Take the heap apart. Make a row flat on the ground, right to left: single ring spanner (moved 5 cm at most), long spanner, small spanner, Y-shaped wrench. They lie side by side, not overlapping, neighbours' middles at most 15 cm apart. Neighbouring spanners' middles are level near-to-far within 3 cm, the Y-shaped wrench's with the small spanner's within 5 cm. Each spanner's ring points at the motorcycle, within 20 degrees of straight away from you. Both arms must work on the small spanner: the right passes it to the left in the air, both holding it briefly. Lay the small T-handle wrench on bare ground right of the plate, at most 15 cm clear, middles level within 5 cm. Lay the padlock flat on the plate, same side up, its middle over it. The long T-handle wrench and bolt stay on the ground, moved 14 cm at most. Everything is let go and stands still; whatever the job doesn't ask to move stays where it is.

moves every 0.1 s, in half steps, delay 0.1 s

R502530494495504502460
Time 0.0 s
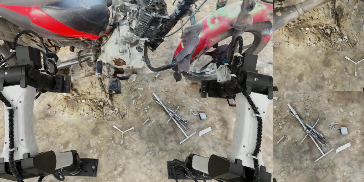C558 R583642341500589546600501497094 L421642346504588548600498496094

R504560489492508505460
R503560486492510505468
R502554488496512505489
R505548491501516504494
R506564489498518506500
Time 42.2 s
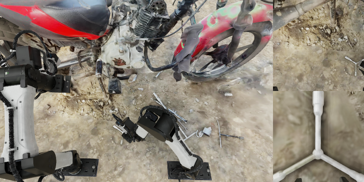C558 R488755329463590526555499583041 L421642346504588548600498496094

R421448524517494530500
R421448524517494530500
R421450524517494530500
R421450524515494529500
R427452524516496527500
R434456523514496526500
R437458520513496524500
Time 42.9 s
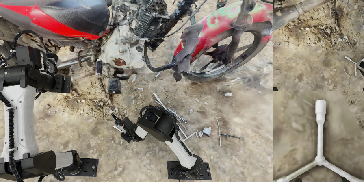C558 R486754329461588527555499584041 L421642346504588548600498496094

R439458520513496524500
R440458519511496523500
R440458519511496523500
R440458519511496523500
R440458519511496523500
R440458519511496523500
R445462516511496521500
R458468515508498518500
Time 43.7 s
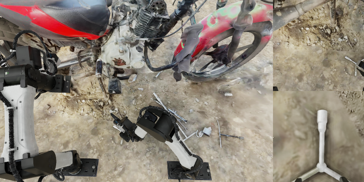C558 R483752330458586528554499584041 L421642346504588548600498496094

R473476509506500513500
R482480508505500510500
R482482508503500510500
R485482507504500508500
R485484507504500508500
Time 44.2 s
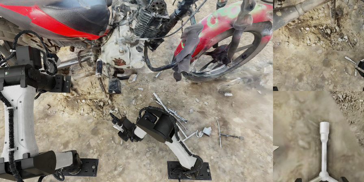C558 R481751331455584530554499584041 L421642346504588548600498496094

R485484507504500508500
R485484507504500508500
R485484507504498508500
R485484507504498508500
R485484505504498508500
R487486506504498508500
R487486506502498505500
R488486504502498505500
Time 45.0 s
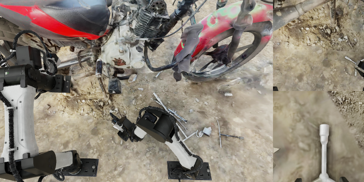C558 R480751331454584530554499584041 L421642346504588548600498496094

R490488503
R490488503
R490488503
R490488503
R490488503
R490488503
R490488503
R499492502507500511500
R508498501510502519500
R508518503512502519500
R506540507510502514500
R503540510505502508500
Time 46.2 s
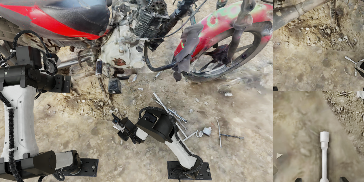C558 R479749332447578535554499584041 L421642346504588548600498496094

R501540509
R493532512
R491526514
R499532508
R505536504
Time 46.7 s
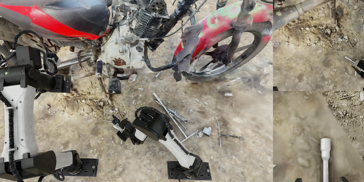C558 R476754334444575536554499584041 L421642346504588548600498496094

R504538506
R505538504
R508534503
R508534503
R507536505
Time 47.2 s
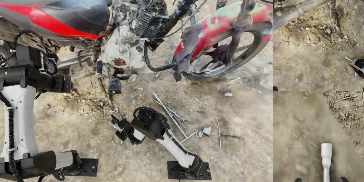C558 R474757335444574537554499584041 L421642346504588548600498496094

R509534503
R513532500
R516528497498502495500
R516526497
R516526497
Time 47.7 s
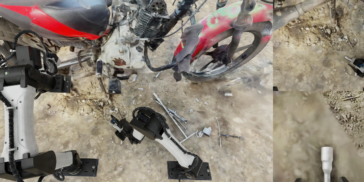C558 R473758336444574537554499584041 L421642346504588548600498496094

R517524500
R517524500
R517524500
R515524499
R517526500
R513522498
R511516500
R511514500
R511514500
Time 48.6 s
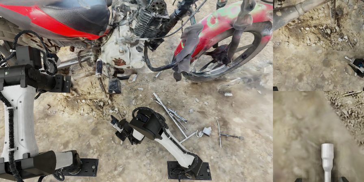C558 R474759335445575536554499584041 L421642346504588548600498496094

R511514500
R511514500
R510514502
R511514500
R509514499
R508512501
R508512501
R508510501
R506510500
R506510500
R506510500
R506510500
R506510500
R506508500
R504504499
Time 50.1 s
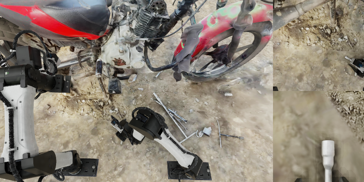C558 R474761335445576536554499584041 L421642346504588548600498496094

hold
R502500501500500500460
R502500501500500500460
R502500501500500500482
R502500501498500499494
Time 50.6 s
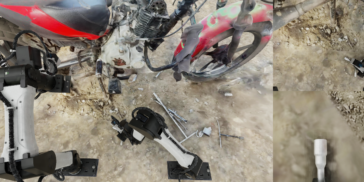C558 R474761335445576536554499584007 L421642346504588548600498496094

R502500501498500499494
R502500501498500499494
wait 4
R502472501
R501442503
R477422528500498500494
R453404553
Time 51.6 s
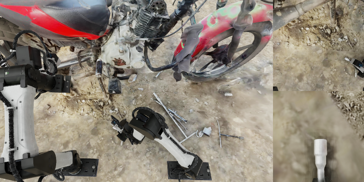C558 R475759335447577534554500584007 L421642346504588548600498496094

R432418575503494503494
R426440580503492503494
R437464568502488501494
R448492555499488496494
R459520542495488490494
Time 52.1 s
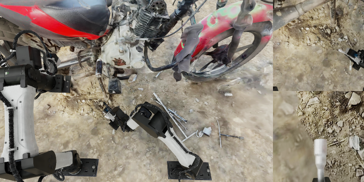C558 R459745352441572537552500585007 L421642346504588548600498496094

R479538522494490487494
R496548505493492489494
R504548495495494492494
R504544495496496494494
R501534498
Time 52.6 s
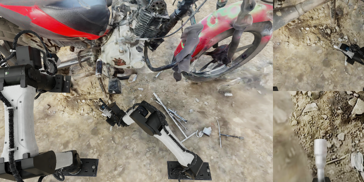C558 R456753355443575532550500587007 L421642346504588548600498496094

R497522501
R494508504
R493506506
R493508506
R493508506
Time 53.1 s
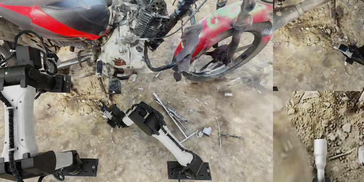C558 R457758354444577531549501587007 L421642346504588548600498496094

R493510506
R491510507505496504494
R488504509505496504494
R488498509507498505494
R491496507505498504494
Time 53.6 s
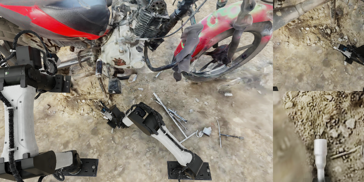C558 R457761354445578530549501587007 L421642346504588548600498496094

R493496508505498504494
R493496508505498504494
R491496507505498504494
R493496508505498504494
R493496508505498504494
R493496508505498504494
R493496508505498504494
R491496507505498504494
R493496506
R494496504
R495496502
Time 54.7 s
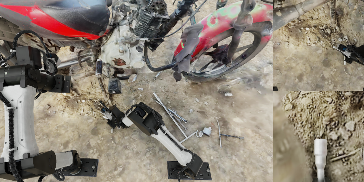C558 R457761355444577531549500587007 L421642346504588548600498496094

R495496502
R495496502
R495496502
R497496503
R497496503
R497496503
R497496501
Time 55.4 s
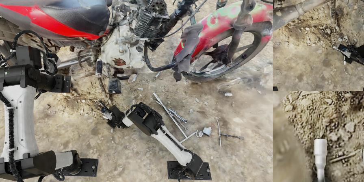C558 R456761355443576531548500588007 L421642346504588548600498496094

R497496501
R497496501
R497496501
R497496501
R497496501
R497496501
R497498501
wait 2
R499498502500500500528
R499498502500500500528
R500500500500500500521
R503504497
R506506496
R507508494
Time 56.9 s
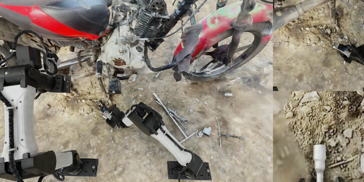C558 R455760356442575532548499588033 L421642346504588548600498496094

R507508494
R508508495
R507506494
R508508495
R508508495
R507508494
R508508495
R508508495
R508508495
R507508494
R507508494
R508508495
R508508495
R508476495
R509446493
R528428489491514497525
R547414483484526496525
R561428484479540494513
R573454482475548493500
R586484480472554490500
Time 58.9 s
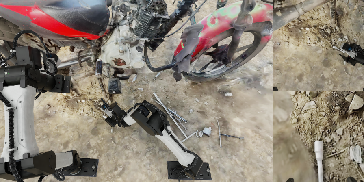C558 R458749354443575533555505583057 L421642346504588548600498496094

R597500474469558486500
R598496476471560487500
R594486481472560490500
R591480484474560490500
R593480485474560490500
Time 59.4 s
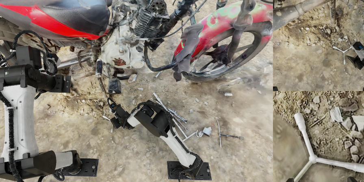C558 R471749350456583535577515562057 L421642346504588548600498496094

R593484483473560488500
R597488480473560488500
R596490477471560485500
R596490476471560485500
R596488477471560485500
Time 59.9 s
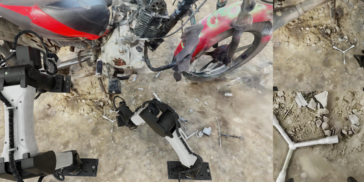C558 R483747349469589533593522530057 L421642346504588548600498496094

R596488476472560483500
R596490476470560483500
R596490476470560483500
R594490477470558483500
R589486477470558483500
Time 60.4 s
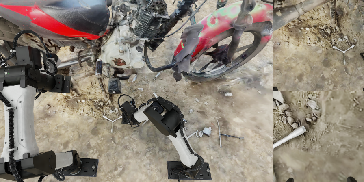C558 R494747348481594527598521496057 L421642346504588548600498496094

R582482481472558483500
R574476484471556485500
R569472485471556487500
R571472481471556487500
R571474475469556486500
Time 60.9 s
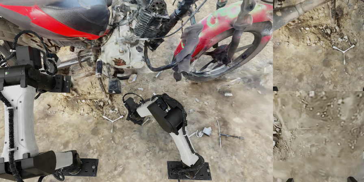C558 R503747350490598518591516463057 L421642346504588548600498496094

R570476470466554488500
R566476471466552488500
R563478468466548488500
R554482464471536485500
R545494459475524487500
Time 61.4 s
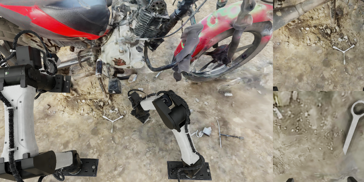C558 R510745352494599509579511439057 L421642346504588548600498496094

R540504455478518485500
R539510457480514486500
R539516459480512486500
R539520459482510485500
R537526458482508485500
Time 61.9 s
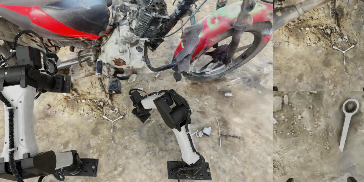C558 R511745351494600506574509433057 L421642346504588548600498496094

R534522459482506485500
R533518461484506486500
R532512465484506486500
R532510465486506486500
R532510465486506486500
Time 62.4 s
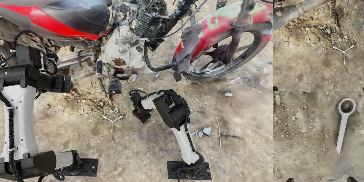C558 R512746351494600505573508432057 L421642346504588548600498496094

R532510465486506486500
R532510465486506486500
R532510465486504486500
R530510464486504486500
R529510466486502486500
R529510468487502489500
R528508470487502489500
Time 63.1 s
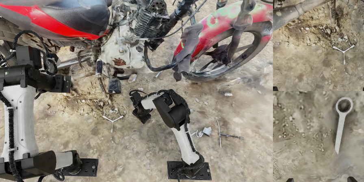C558 R512746350495600504572506431057 L421642346504588548600498496094

R526508471487502489500
R526508471487502489500
R526508471489502490500
R525506473489502490500
R525504473489502490500
R525506473489502490500
R525506473489502490500
R525506473489500490500
R525504473489500490500
R525506473489500490500
R525506473489500490500
R525506473489500490500
R525504473489500490500
R528524481489504490500
R531544490491508490500
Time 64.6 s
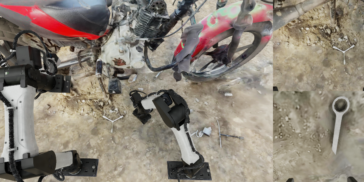C558 R513747349496600503572505431057 L421642346504588548600498496094

R528542493491508490500
R518542498496506494500
R504532508
R498530510
R499530508
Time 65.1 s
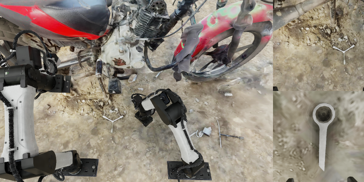C558 R517756347500600498570498429057 L421642346504588548600498496094

R500526506
R499516508
R499512508
R499512508
R500512506
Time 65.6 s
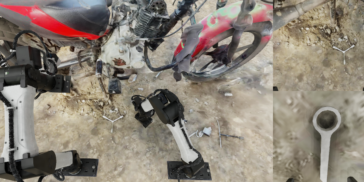C558 R517760348499600498570499429057 L421642346504588548600498496094

R501516504
R503518503
R501514504
R501508504
R503508503
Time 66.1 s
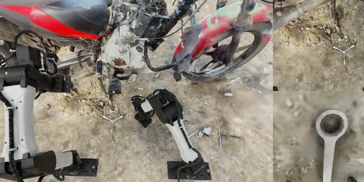C558 R516762348499600499570500429057 L421642346504588548600498496094

R504508499
R504508499
R505508498
R504508499
R504508499
R504508499
R504508499
R505508498
R505508498
R505508498
R505508498
R505508498499500497460
R505508498499500497460
R508508496499500497460
